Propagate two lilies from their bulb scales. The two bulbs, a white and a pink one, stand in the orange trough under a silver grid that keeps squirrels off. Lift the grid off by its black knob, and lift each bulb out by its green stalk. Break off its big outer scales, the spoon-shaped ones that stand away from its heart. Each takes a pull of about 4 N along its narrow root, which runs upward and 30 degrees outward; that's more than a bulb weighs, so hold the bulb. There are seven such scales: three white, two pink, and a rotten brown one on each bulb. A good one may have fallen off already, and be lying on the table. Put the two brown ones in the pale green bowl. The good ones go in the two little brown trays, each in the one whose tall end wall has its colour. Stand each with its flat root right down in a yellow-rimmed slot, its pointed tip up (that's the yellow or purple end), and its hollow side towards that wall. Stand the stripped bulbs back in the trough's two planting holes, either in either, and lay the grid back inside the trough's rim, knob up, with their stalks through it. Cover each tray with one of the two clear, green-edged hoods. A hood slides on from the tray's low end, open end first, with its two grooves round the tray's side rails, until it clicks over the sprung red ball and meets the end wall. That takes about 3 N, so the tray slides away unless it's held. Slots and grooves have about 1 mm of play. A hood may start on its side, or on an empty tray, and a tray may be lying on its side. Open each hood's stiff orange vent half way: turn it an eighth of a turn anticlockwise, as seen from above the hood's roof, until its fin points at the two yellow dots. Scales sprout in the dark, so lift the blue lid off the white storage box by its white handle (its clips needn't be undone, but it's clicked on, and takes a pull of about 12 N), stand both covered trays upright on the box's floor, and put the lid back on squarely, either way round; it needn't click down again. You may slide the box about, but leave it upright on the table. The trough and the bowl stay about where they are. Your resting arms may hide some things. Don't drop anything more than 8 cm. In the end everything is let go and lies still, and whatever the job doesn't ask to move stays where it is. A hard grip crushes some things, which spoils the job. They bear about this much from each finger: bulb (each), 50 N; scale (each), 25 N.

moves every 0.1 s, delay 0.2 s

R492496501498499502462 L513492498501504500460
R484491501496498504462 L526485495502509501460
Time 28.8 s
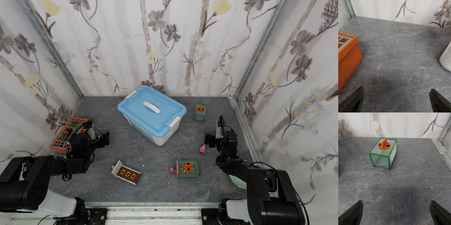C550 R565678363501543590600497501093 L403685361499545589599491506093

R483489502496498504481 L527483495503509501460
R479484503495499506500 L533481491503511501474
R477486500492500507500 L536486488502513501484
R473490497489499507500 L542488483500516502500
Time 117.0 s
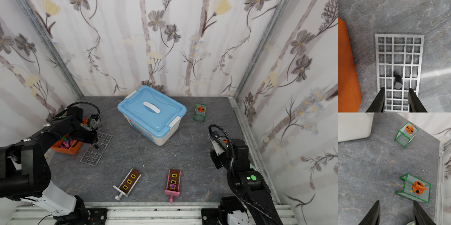C550 R557661331495563577588466533045 L396684350505598521597500476033

L475464517495510497500
L470466518496513496500
L468469519497515495500
L467481514497516495500
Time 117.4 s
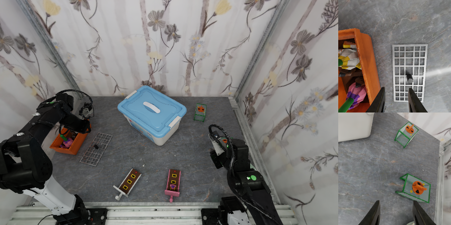C550 R557661331495563577588466533045 L388670359506597522596501471033

L469492509497516495500
L474500505497516495500
L487504500497513495500
L489507500498511496500
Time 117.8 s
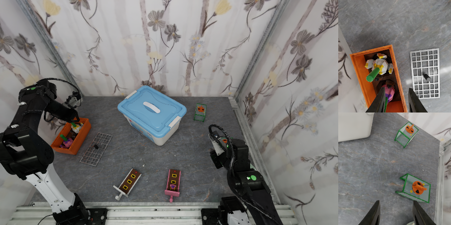C550 R557661331495563577588466533045 L374661368509597524592501461033

L490509499499510496500
L486510503501509496500
L485511503501508496500
L487510502500506497500
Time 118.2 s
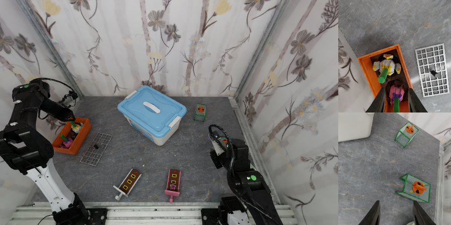C550 R557661331495563577588466533045 L369662370513596524588500452033

L492509502500506497500
L495509501500505497500
L495509500500505497500
L494510500500504497500
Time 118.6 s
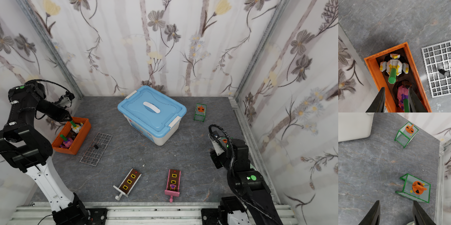C550 R557661331495563577588466533045 L364663371514596525586500448033

L492510501500504497500
L494509501500503497500
L497508501500503497500
L499507499500502497500
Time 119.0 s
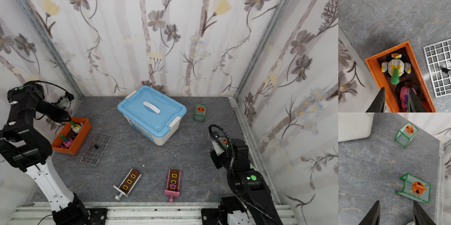C550 R557661331495563577588466533045 L363665371515596525584501446033

L500506500500502497500
L500506499500501497500
L500506499
L499506499
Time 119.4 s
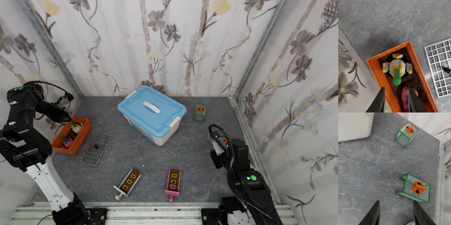C550 R557661331495563577588466533045 L362665372516595525583501445033

L500506499
L501506500
L501504500
L501502500
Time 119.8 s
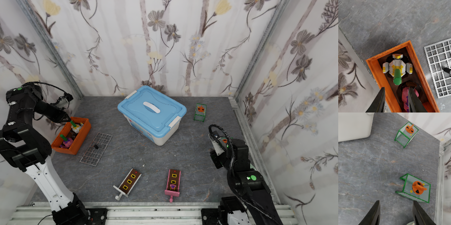C550 R557661331495563577588466533045 L362666372518595525583499445033

hold
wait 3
L501498501502500502500
L502496502505500503500
L501503502504500503500
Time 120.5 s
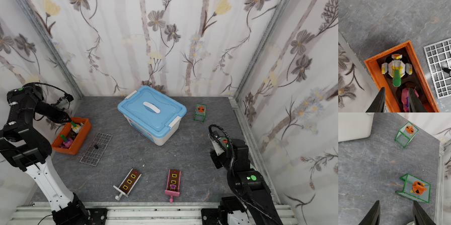C550 R557661331495563577588466533045 L362667371519595525583498445033

L500501504504500503500
L499497507505500503500
L499496507504500503500
L500497505503500502500
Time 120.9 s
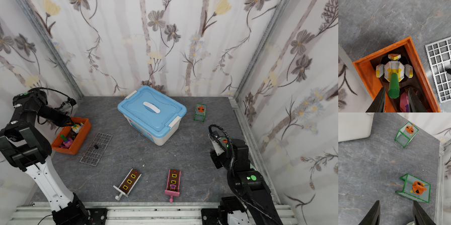C550 R557661331495563577588466533045 L362674371520595523583496445033

L501498504
L502500503
L502501503501500501500
L502498503
